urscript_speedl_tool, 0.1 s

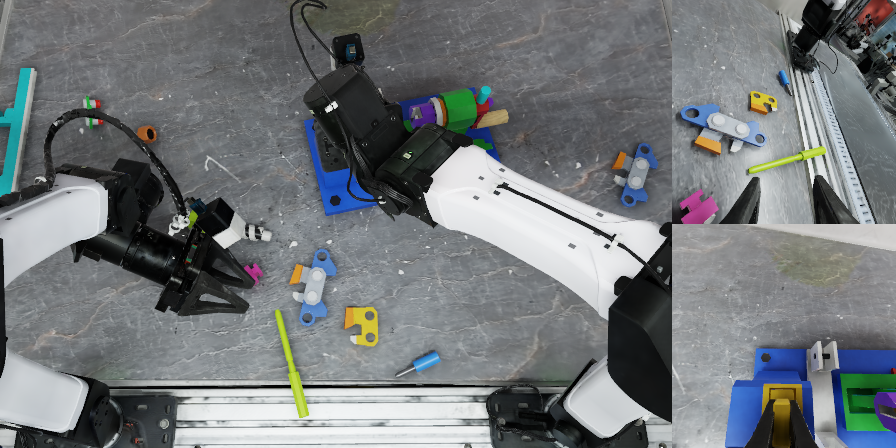R 23 670 370, -16 70 69, 97 0 23, 10. L -111 720 152, 87 36 -32, -9 -53 -85, 39. Camera 815, 1 95 32, 100 -1 0

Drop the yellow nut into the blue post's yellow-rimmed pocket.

speedl(in_tool([0.000, 0.000, 0.000, 0.00, 0.00, 0.00]), a=5) # right
rq_move(230) # right
speedl(in_tool([0.004, -0.070, -0.077, 0.17, -0.19, 0.29]), a=5) # left
rq_move(121) # left
